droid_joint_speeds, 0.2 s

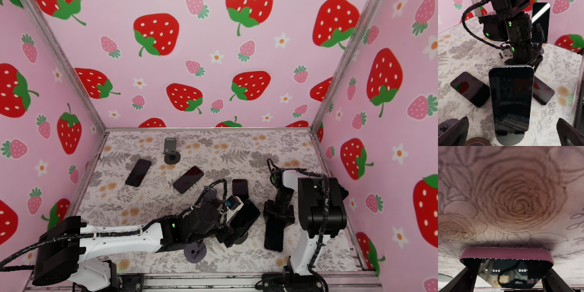R joints 1 106 56 -60 -5 15, 216 -286 14, -33 9 -94, -26 -97 0, 71. L joints -72 89 54 5 -10 -7, 173 -113 185, 43 -75 -50, -86 -51 3, 95. Camera -120 -61 917, 64 0 -77, -1 -100 -1

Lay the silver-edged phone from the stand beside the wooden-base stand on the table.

[-0.01, -0.01, 0.03, -0.03, 0.01, 0.00, 0.12, 0.00, 0.00, 0.00, -0.01, 0.00, 0.00, 0.00]
